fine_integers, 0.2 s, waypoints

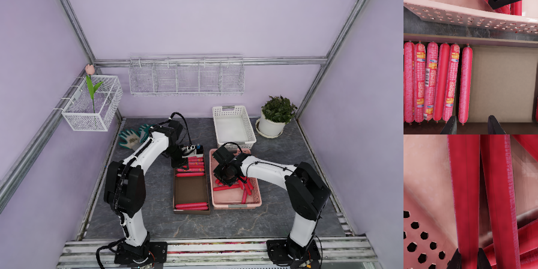R 298 -28 35, 22 22 -95, -61 -73 -32, 16. L 329 129 115, -2 -38 -93, -99 -10 6, 32. Camera -113 67 870, 64 -1 -77, -2 -100 0
29837,-2825,3489,-26691,9787,-1942,1639,32859,12911,11502,21035,-18786,3423,3174

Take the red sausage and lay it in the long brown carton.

29584,-3417,8112,-25736,9685,-2566,924,31447,10157,13393,21731,-17356,3176,3236
